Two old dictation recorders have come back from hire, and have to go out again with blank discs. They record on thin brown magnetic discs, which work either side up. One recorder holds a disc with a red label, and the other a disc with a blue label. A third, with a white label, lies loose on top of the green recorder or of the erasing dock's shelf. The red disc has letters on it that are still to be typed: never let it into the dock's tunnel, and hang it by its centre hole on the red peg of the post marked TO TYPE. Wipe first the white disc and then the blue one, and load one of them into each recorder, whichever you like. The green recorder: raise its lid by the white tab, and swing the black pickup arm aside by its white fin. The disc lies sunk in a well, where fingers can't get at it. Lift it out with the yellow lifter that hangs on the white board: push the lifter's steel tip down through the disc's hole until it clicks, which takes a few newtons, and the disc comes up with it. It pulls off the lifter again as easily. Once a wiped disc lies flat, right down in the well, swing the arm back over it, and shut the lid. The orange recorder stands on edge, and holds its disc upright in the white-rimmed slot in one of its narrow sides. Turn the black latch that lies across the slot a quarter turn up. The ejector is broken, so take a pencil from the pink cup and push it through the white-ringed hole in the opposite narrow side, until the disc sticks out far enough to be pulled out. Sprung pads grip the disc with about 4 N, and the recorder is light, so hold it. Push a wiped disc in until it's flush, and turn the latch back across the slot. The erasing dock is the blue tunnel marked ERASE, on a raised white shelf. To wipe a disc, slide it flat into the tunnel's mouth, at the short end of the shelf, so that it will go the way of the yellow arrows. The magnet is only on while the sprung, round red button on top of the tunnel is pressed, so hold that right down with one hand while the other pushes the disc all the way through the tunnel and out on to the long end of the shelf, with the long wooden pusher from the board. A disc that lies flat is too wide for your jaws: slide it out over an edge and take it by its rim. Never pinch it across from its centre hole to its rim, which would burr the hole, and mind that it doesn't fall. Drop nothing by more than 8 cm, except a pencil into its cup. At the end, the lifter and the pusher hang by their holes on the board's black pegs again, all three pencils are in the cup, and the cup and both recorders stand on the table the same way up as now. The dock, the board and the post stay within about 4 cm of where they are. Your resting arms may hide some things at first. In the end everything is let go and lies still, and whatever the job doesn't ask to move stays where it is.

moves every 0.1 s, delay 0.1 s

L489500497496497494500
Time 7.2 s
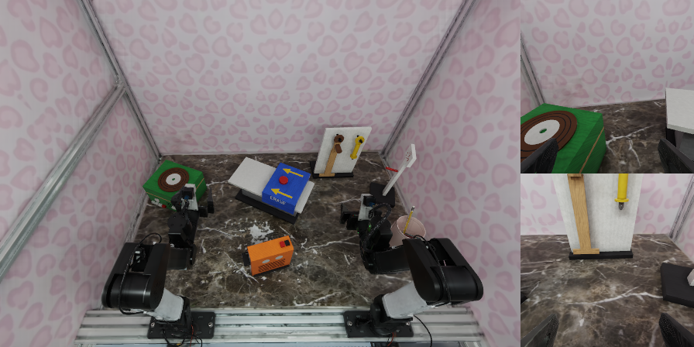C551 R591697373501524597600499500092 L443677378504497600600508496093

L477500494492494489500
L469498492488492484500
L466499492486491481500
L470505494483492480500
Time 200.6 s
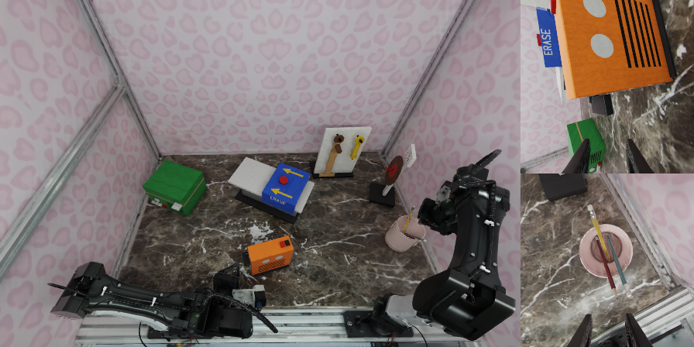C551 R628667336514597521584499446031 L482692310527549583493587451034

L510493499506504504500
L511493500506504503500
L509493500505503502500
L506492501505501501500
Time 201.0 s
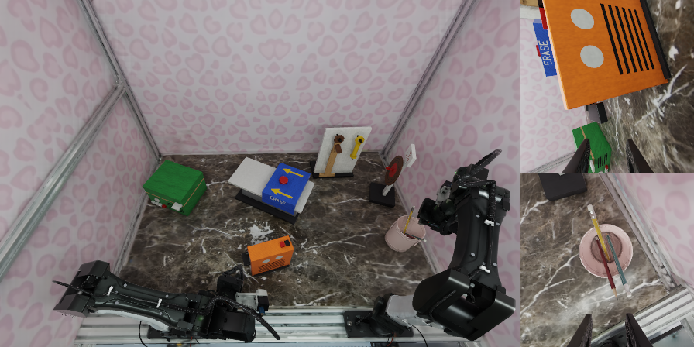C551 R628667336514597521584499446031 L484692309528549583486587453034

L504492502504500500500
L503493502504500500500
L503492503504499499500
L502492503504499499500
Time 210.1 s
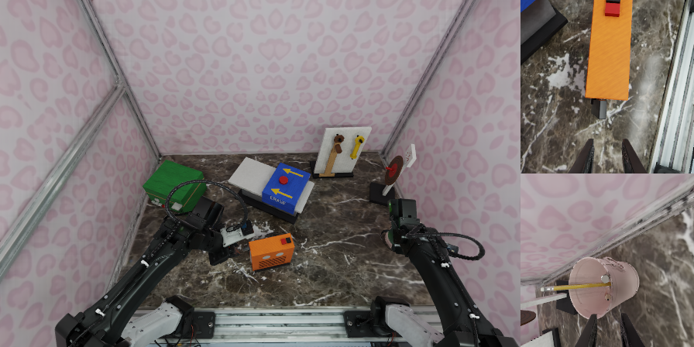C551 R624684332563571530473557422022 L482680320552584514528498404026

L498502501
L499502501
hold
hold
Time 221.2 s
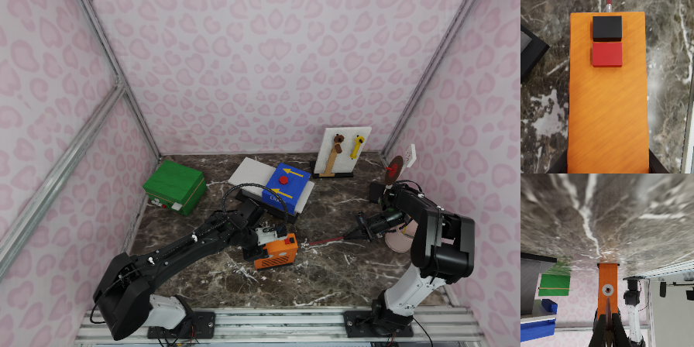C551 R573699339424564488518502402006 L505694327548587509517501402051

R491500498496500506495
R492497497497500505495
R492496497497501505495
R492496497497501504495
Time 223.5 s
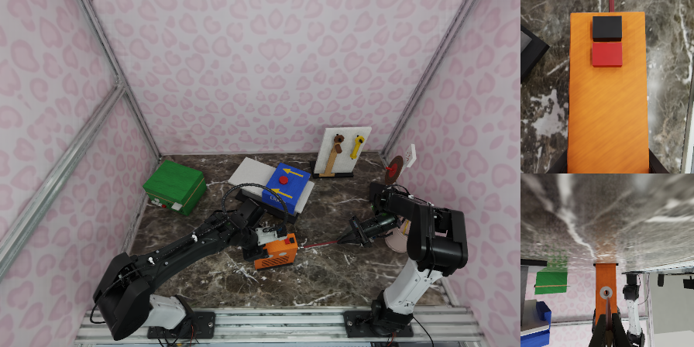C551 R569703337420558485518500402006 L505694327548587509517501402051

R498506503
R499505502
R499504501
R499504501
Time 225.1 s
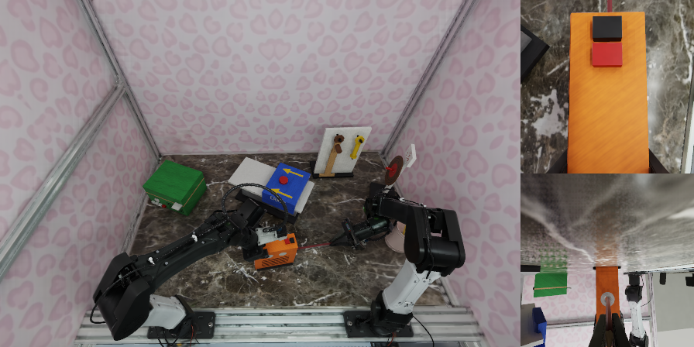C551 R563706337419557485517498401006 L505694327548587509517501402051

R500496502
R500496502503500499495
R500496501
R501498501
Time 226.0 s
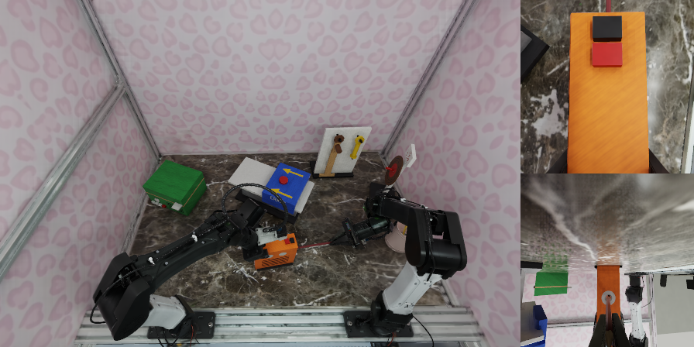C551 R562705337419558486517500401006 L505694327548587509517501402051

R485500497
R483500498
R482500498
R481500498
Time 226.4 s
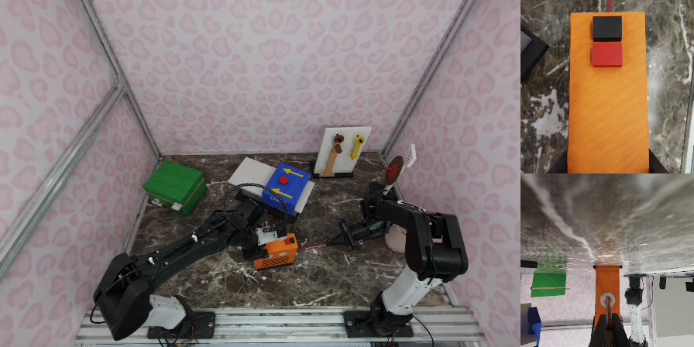C551 R559705336420559486518501402006 L505694327548587509517501402051

R480500497
R480499497
R486500498
R491500499
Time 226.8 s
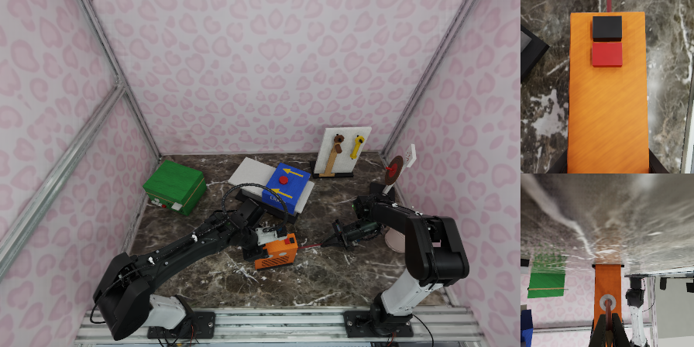C551 R554705335421559487518501402006 L505694327548587509517501402051

R495500500
R496500500
R496499500
R496500500
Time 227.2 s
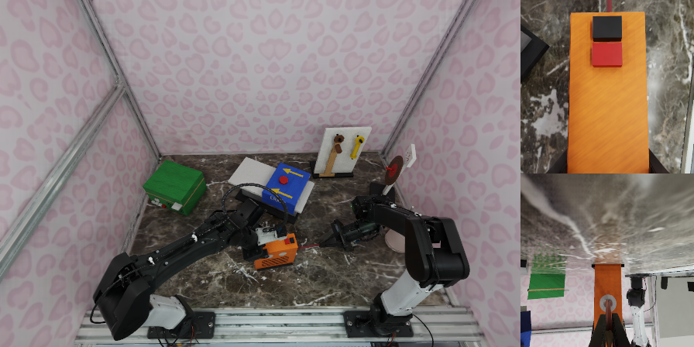C551 R553705335421559486517500401006 L505694327548587509517501402051

R507500503
R520499505
R530499506
R536500507
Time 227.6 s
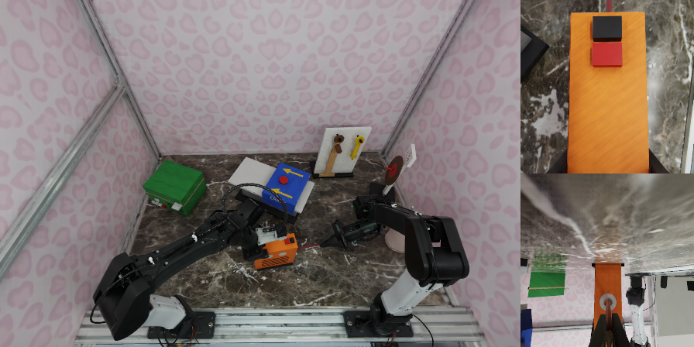C551 R556705336419558487516500401006 L505694327548587509517501402051

R536499506
R536499507
R535495508503497497495
R534492509504496495495
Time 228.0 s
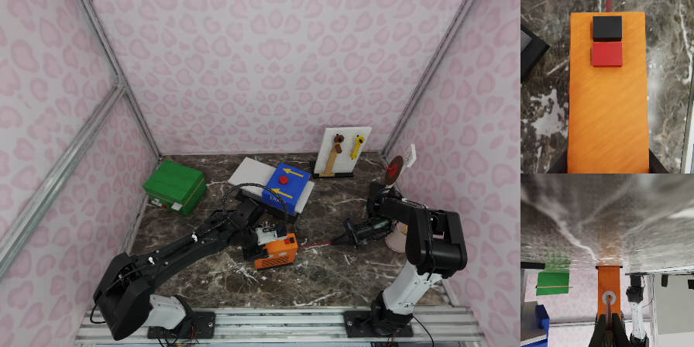C551 R566705339419557489515501401006 L505694327548587509518501402051

R527487507508491490495 L500500500500500500522
R520484504509487485495 L500500500500500500522
R518480503510486482495 L500500500500500500520
R519475504513486480495 L501499501
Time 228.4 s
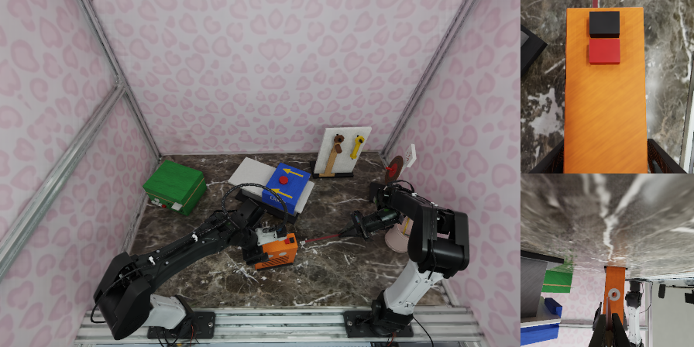C551 R572700344425566491522511403006 L504694326548588508517500402071

R522473503514486479495 L502498502
R525475502514487478495 L501498502
R531475501513489477495 L494485501
R535475500514490476495 L486472500
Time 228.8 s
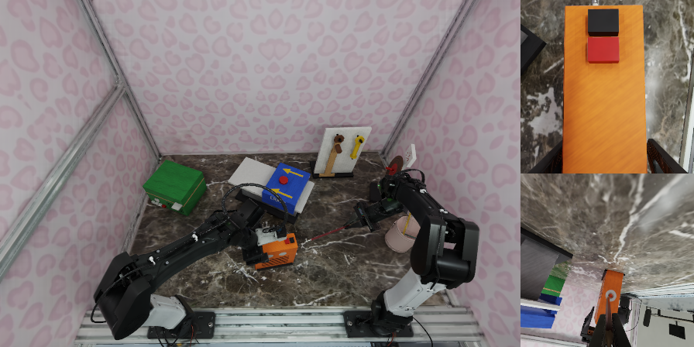C551 R575692347437577495533522408006 L504694326547588508517500401071

R539473499514492475495 L480461498
R543471499515493475495 L478453497
R546470499515493474495 L477457492500501498491
R548469499515494473495 L476464488498502498491
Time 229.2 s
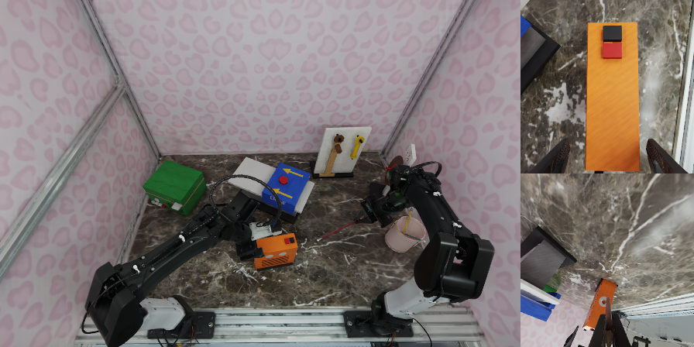C551 R584682348455589507546530416006 L499682327550586511518502402068

R548468499514495472495 L473471485496502498485
R548467499514495472495 L471473484496502496489
R539476499509497478495 L479480486497502497494
R539475499509497478495 L478486485497502494483
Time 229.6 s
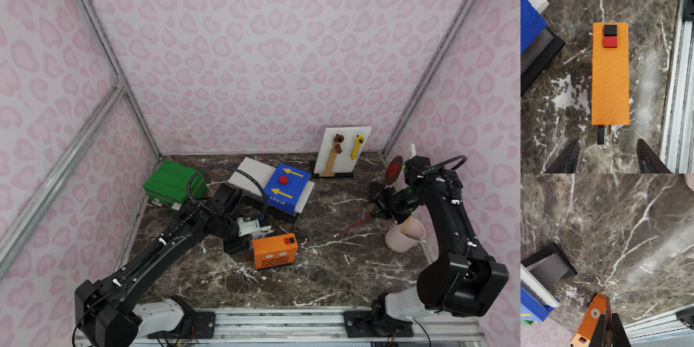C551 R593673348471594519554532422006 L492675325551585509519499402053

R541473499509498476495 L476491485498502492483
R537476500508498479495 L479494488498501493491
R540470500509499477495 L482507487499503492485
R543468500509499475495 L485519489499504491485
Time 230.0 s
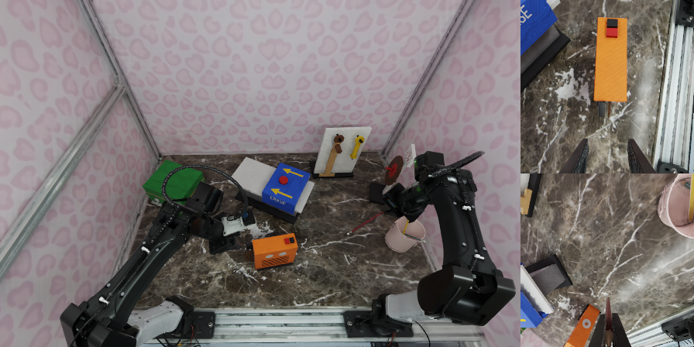C551 R600666348486595527561529426006 L484672323557581509519497402030

R538473500508500478495 L487519492499502492492
R542471500508500476495 L493519497502503492500
R546468500508500474495 L498519501505504490500
R541472502507501477495 L499517501504503492500
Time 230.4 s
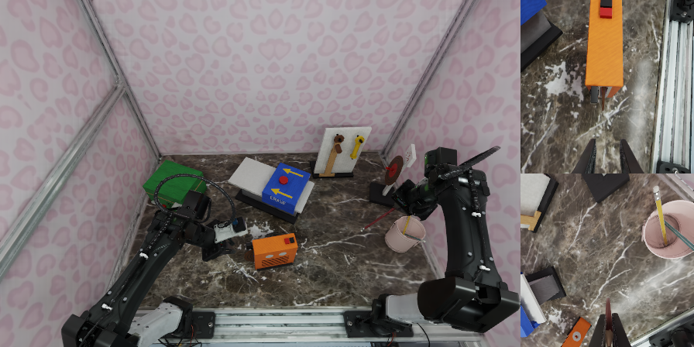C551 R608659348501594533566524429006 L479680321562578507519493402022

R545472502507501475495 L499520502505502492500
R548473503507502473495 L500519503507503491500
R543476504506502476495 L499517502506502492500
R542477505506502477495 L500516503506502493500
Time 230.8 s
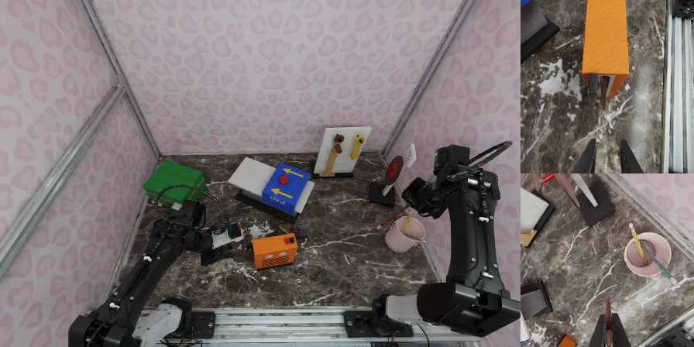C551 R616655347516591537570516430006 L478689321566574507518493402022

R540479504505502478495 L501514504507502493500
R540480504505503479495 L500517502506501493500
R533483503504503483495 L500511501505501494500
R529486502504503485495 L501507502505501495500
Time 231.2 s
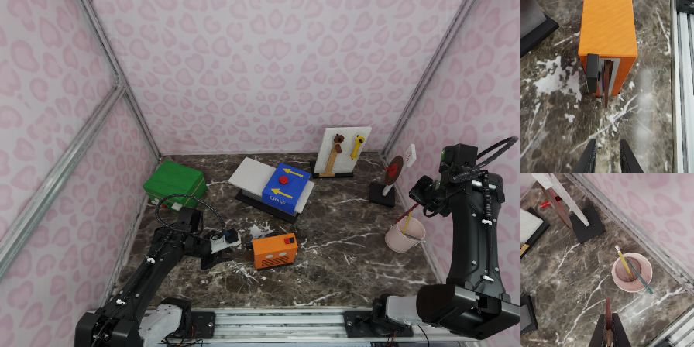C551 R622652348526588539572510431006 L477694321569571509518496402022

R526488501503503487495 L501505502505501495500
R524489501502503488495 L500507500504500495500
R523489501502503488495 L500508499503500496500
R523490501502503488495 L501506499503500496500
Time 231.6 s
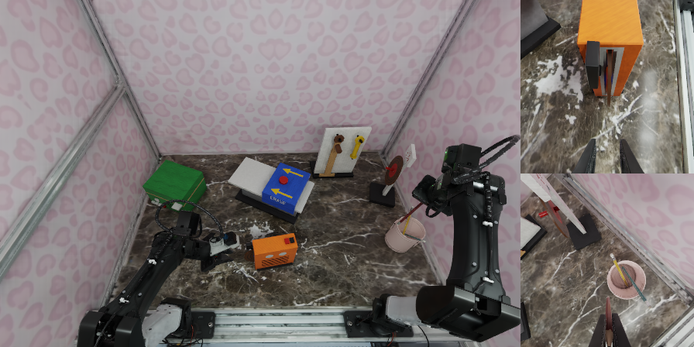C551 R625651348530586541573507432006 L477698322572569512518498402022

R523490501502504489495 L501506500503500496500
R523490500502504489495 L500507500503500496500
R522490500502504490495 L500505500502500496500
R520490500502504490495 L501502499502500497500
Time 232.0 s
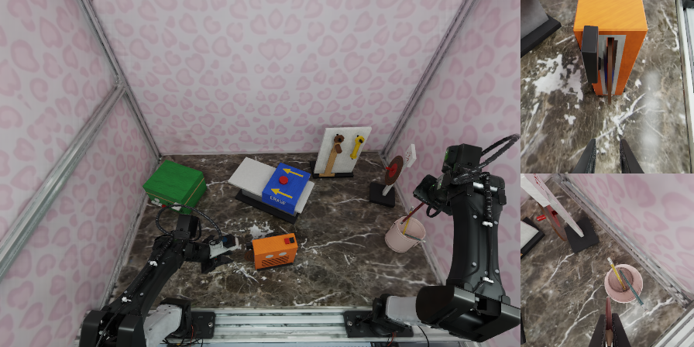C551 R626651349533585541573505432006 L476700322573567514518500402022

R519490499502504491495
R518491499502504491495 L501500498
R517491499502503492495 L501499497
R517491499502503492495 L501499497
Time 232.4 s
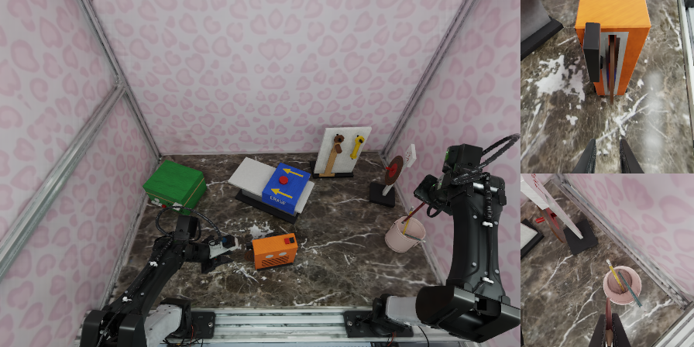C551 R627651349534585541573504431006 L477701322573567514518501402022

R515492500501503493495 L501499497
R510494500501502495495
R506496500500501497495
R503497500
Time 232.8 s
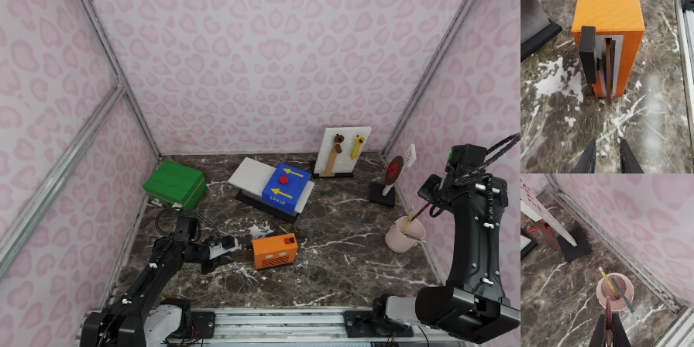C551 R630649348540582541571501430006 L477700322574565514518501402022

hold
hold
hold
hold
hold
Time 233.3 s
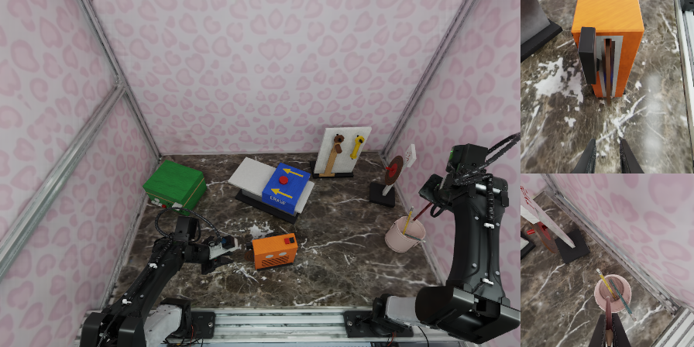C551 R631649348541581541571500430006 L477700322574565514518501402022

hold
R499502500
R499503500
R499503500
R499512498
R499522496
R499530496
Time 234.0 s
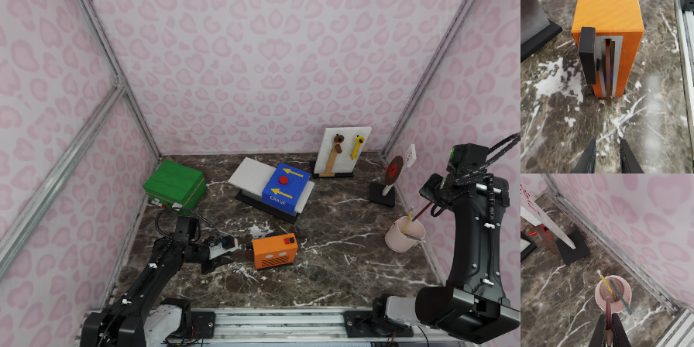C551 R631651348541582540571500430006 L477700322574565514518501402022

R499529497
R499524502504499499495
R500522504505499499495
R500523504505499499495
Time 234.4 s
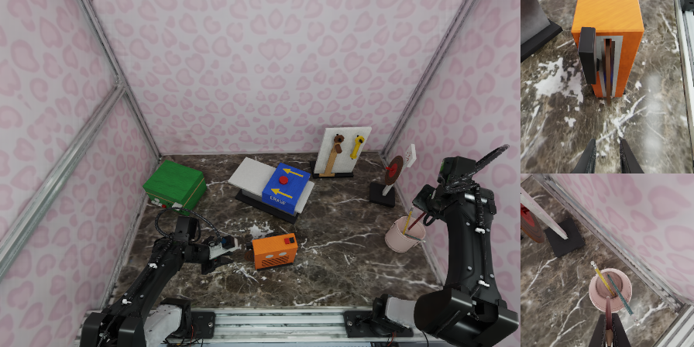C551 R631661346540583538571498429006 L477700322574565514518501402022

R501523505504499499495
R500524505504499499495
R500524505504499499495
R500524505504499499495
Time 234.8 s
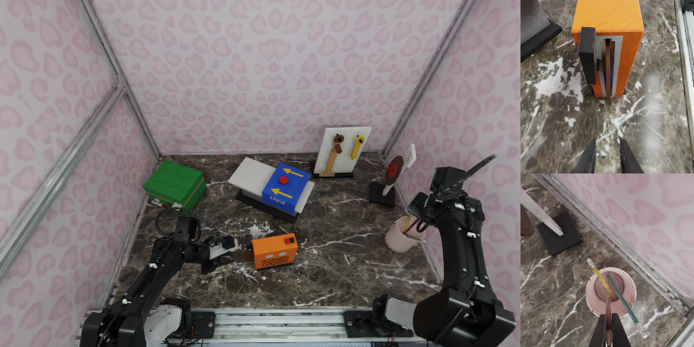C551 R631670346540583538571498429006 L477700322574565514518501402022

R500523505505499499495
R500514505505499499521
R499505505504499499521
R499498505504499499515
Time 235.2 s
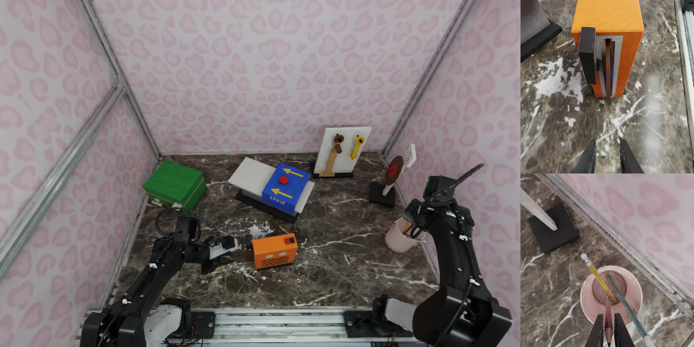C551 R631677346540583538571499429018 L477700322574565514518501402022

R499498503504499499500
R498499502503499500500
R498500501
R487486493501497500500
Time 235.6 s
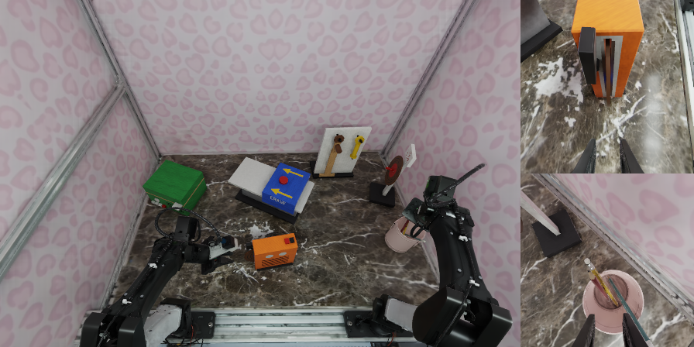C551 R631676347541582541571500429025 L477700322574565514518501402022

R477473485500496501500
R467473485498489501506
R462478490497482500506
R461492493494478501507
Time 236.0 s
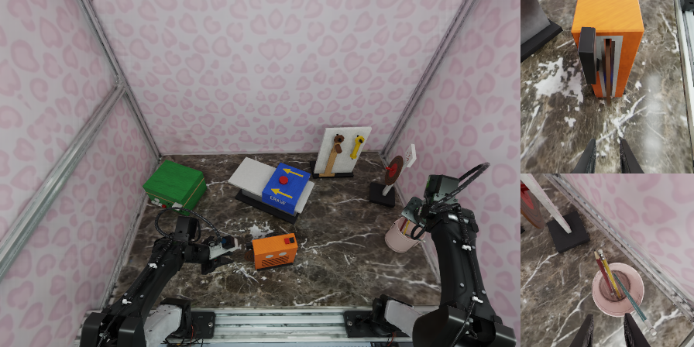C551 R625668345539580546575501434029 L477700322574565514518501402022

R460501494492475501500
R460501496493473501507
R460499496495472500505
R460498496495472500506
